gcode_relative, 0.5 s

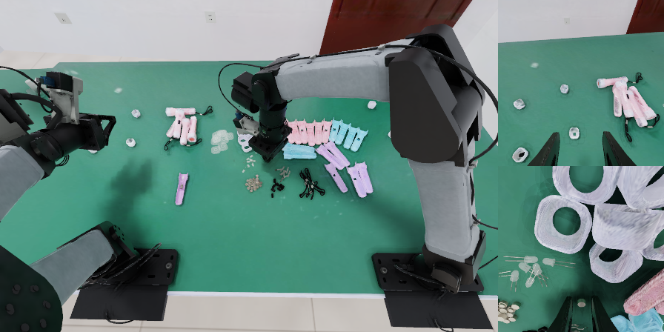R 284 3 13, -2 -1 -100, 79 -61 -1, 20. L 292 398 146, 88 -11 -45, -12 -99 0, 43. Camera -68 43 522, 53 3 -85, 2 -100 -2

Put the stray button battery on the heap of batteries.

T1 G91 G1 X0.5 Y0.0 Z2.1 A0.0 B-0.3 C0.5 S9.7
T2 G91 G1 X0.0 Y0.0 Z0.0 A0.0 B0.0 C0.0 S43.5
